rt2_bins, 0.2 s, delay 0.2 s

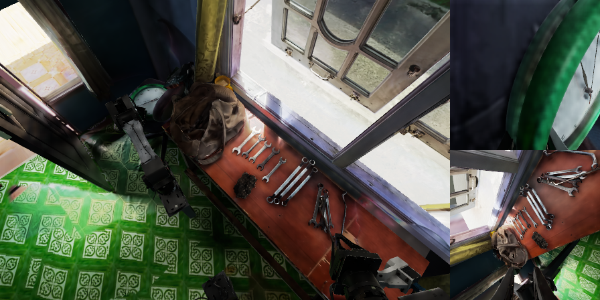R 305 -191 310, 43 57 -70, -41 -56 -72, 22. L 41 794 -277, 32 42 -85, 59 61 53, 30. Camera 79 -73 851, 21 35 -91, 86 -51 0

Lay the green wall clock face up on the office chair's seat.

0 128 128 128 128 128 128 195 129 128 128 128 126 130 115
